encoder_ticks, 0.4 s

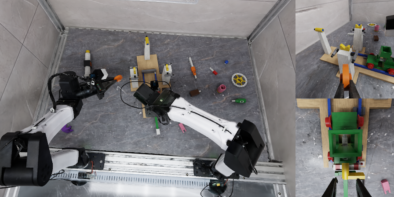R joints 55 104 80 -55 11 43, 242 -15 97, 25 3 -97, 18 -98 1, 32. L joints 3 80 31 22 54 28, 343 183 158, 56 -79 -26, -83 -56 -8, 8. Camera 23 20 829, 34 1 -94, 6 -100 1
2678,3232,2955,1419,2176,2542,32,2077,2960,2397,2294,2665,2371,8

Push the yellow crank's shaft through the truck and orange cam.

2678,3232,2955,1419,2176,2542,31,2133,2941,2274,2393,2629,2442,0
